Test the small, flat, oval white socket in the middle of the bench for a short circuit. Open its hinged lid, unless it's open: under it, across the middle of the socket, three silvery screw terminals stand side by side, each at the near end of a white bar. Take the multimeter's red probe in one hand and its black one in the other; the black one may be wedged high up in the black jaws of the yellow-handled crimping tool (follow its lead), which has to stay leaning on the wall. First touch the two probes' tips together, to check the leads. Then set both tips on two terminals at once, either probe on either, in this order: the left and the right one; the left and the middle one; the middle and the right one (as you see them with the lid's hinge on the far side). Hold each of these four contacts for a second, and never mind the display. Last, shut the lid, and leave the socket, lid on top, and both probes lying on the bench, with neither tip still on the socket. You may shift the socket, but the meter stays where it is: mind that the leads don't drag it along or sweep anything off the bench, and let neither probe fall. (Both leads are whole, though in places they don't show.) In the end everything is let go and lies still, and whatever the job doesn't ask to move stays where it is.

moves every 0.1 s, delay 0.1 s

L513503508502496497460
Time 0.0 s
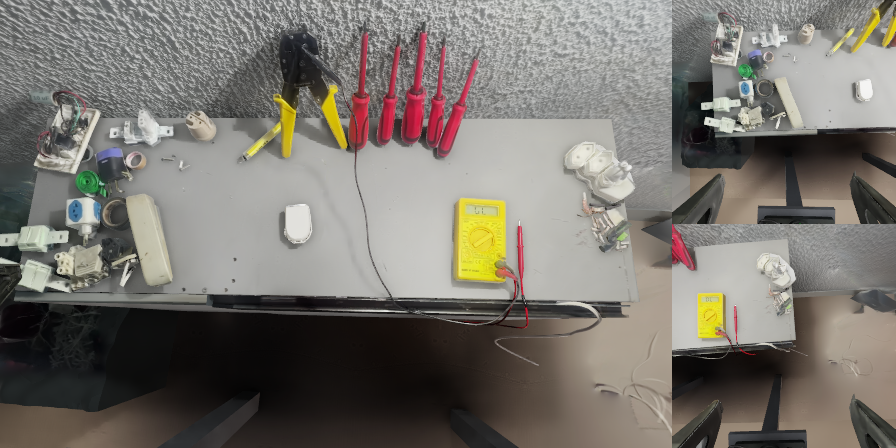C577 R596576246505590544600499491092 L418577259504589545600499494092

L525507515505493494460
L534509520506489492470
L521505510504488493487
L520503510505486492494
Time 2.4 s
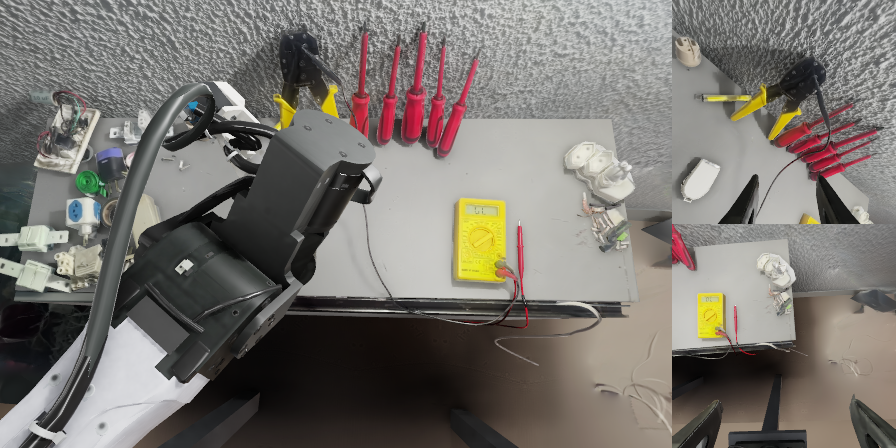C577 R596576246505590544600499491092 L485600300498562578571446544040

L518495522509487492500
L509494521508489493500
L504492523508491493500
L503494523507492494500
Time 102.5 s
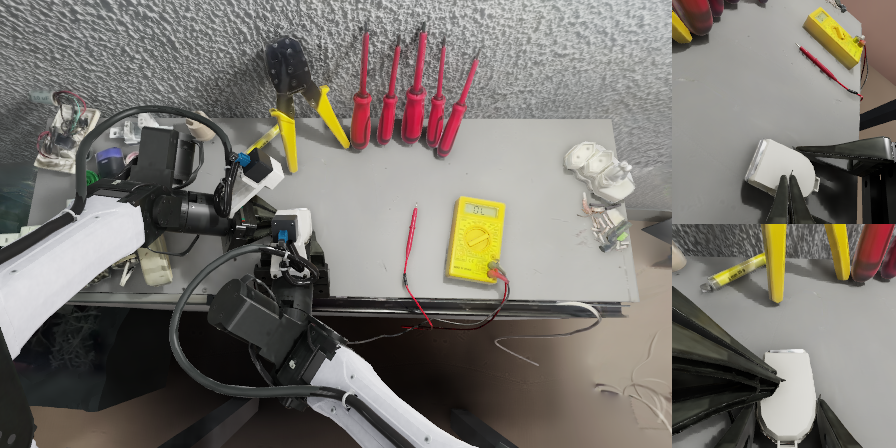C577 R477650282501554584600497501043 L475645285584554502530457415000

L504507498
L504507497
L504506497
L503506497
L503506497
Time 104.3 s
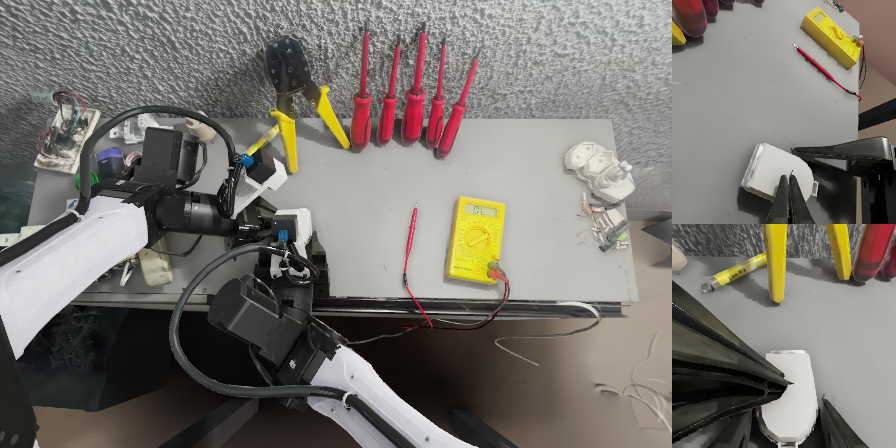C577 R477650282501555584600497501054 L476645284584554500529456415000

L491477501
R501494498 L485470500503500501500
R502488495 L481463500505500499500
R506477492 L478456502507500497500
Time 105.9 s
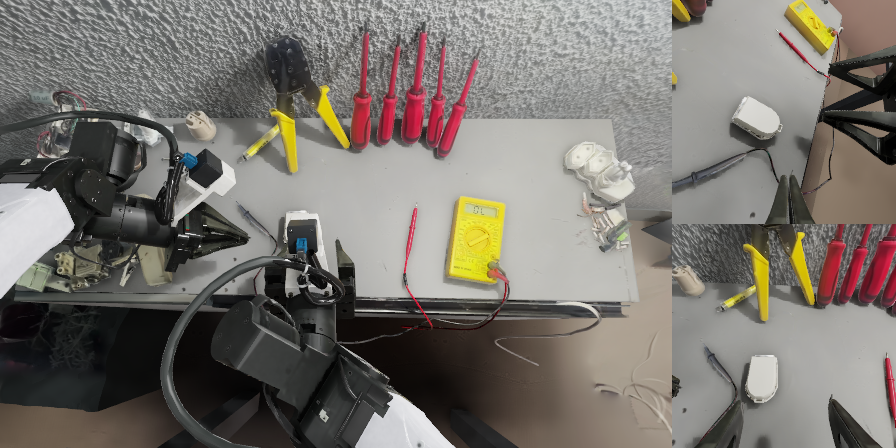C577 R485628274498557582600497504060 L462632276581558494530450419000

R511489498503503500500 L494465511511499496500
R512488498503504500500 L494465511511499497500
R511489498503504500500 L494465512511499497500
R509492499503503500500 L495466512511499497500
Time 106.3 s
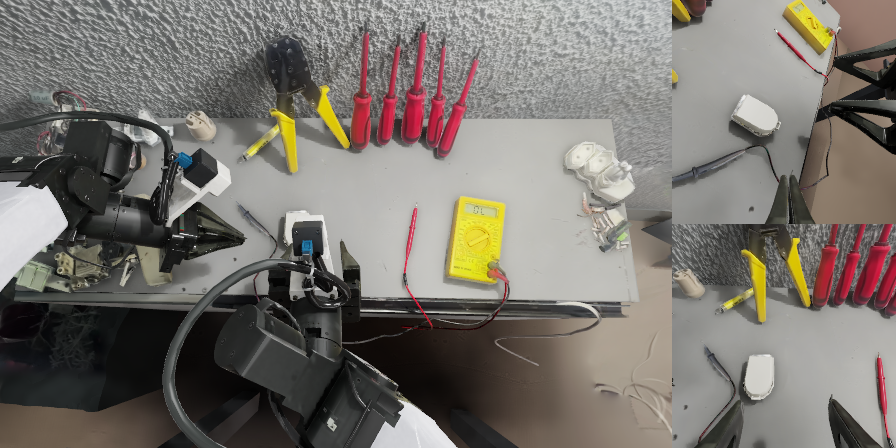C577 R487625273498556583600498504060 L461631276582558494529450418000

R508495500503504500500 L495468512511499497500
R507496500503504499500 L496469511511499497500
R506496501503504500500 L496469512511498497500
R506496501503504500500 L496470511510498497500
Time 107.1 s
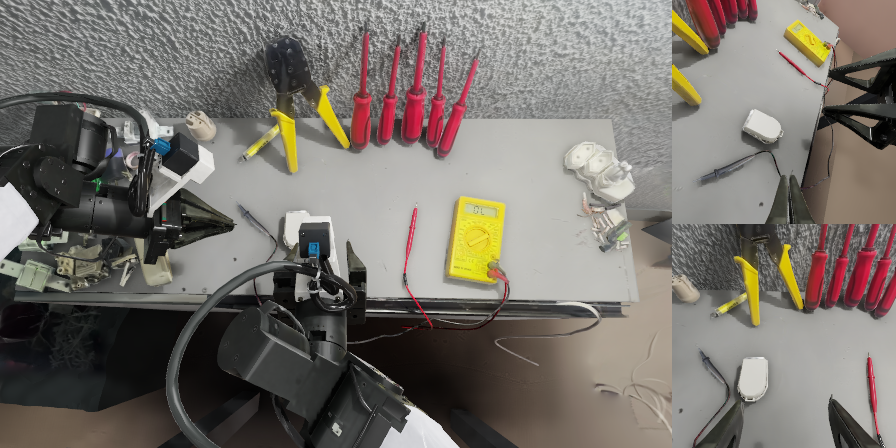C577 R489625273501555584600497501060 L459623279582557500529457414000

hold
hold
hold
hold
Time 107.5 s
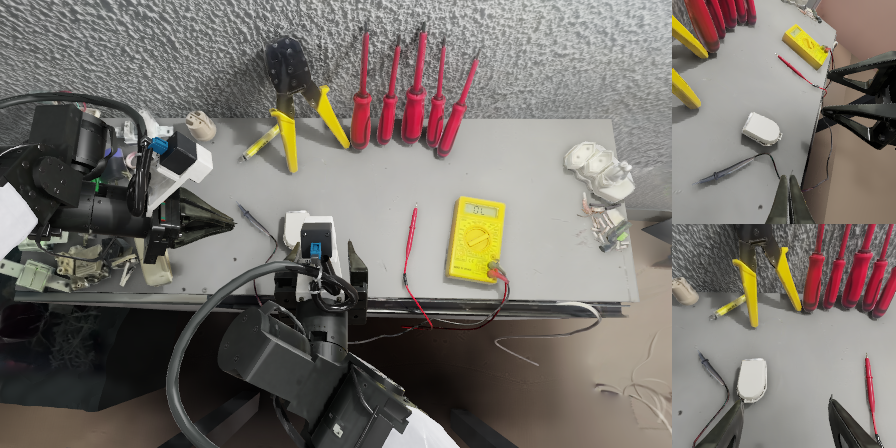C577 R489624273501554584600497500060 L459623279583555500529457414000

hold
hold
hold
hold
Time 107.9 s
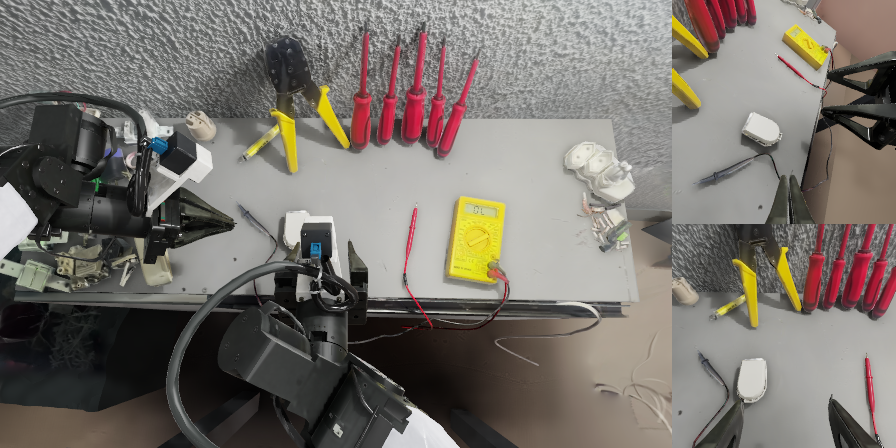C577 R489624273501554584600497500060 L459623279583555500529457414000

hold
hold
hold
hold
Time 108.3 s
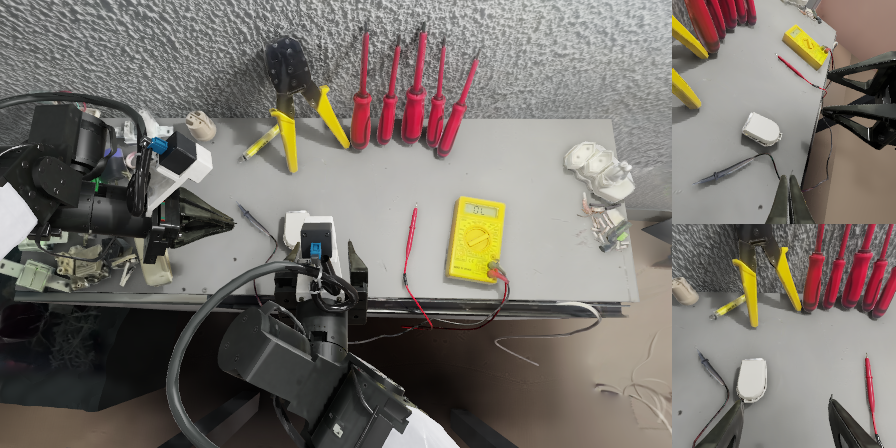C577 R489624273501554584600497500060 L459623279583555500529457414000

hold
hold
hold
hold
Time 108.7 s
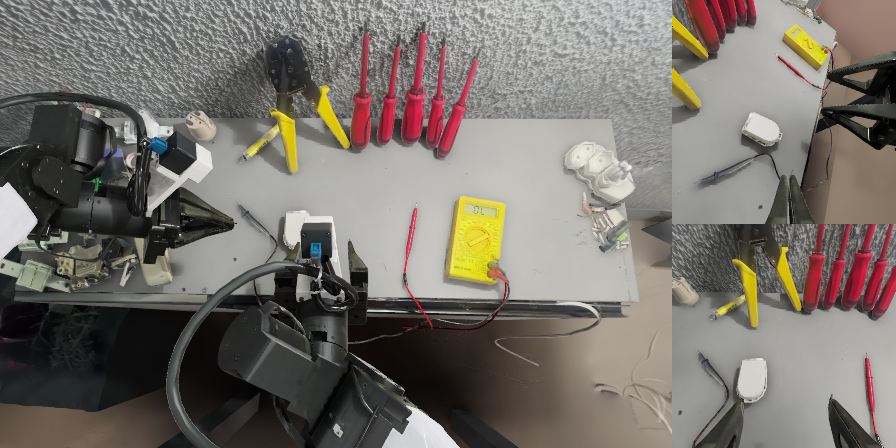C577 R489624273501554584600497500060 L459623279583555500529457414000

done
